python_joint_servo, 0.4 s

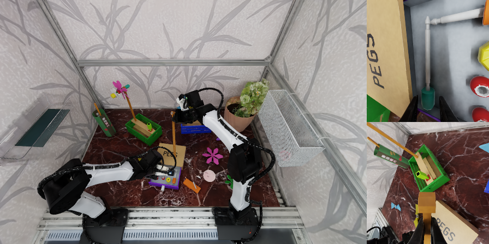R joints 27 107 99 -39 -26 23, 414 -13 252, 35 67 -65, 36 -74 -56, 8. L joints -49 87 37 -11 -10 57, 238 77 41, 45 -25 -86, -86 16 -49, 25. Camera -134 -61 878, 65 0 -76, -1 -100 0
right.servo_j([0.474, 1.863, 1.727, -0.677, -0.461, 0.405])
right.gripper.move(0.008)
left.servo_j([-0.848, 1.510, 0.651, -0.194, -0.178, 0.993])
left.gripper.move(0.025)

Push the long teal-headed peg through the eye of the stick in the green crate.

right.gripper.move(0.000)
left.servo_j([-0.828, 1.571, 0.682, -0.204, -0.172, 1.001])
left.gripper.move(0.026)
